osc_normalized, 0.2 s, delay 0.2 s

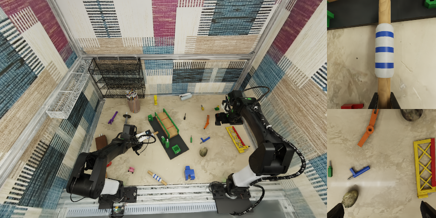R 327 -315 189, 20 0 -98, -1 -100 0, 94. L 303 200 46, 46 -33 -82, -85 -44 -30, 14. Camera -111 61 889, 62 -2 -78, -3 -100 0

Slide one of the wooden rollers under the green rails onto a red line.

[0.000, 0.000, 0.000, 0.000, 0.000, 0.000, -1.00, 0.001, -0.030, -0.002, 0.005, -0.007, -0.014, 1.00]
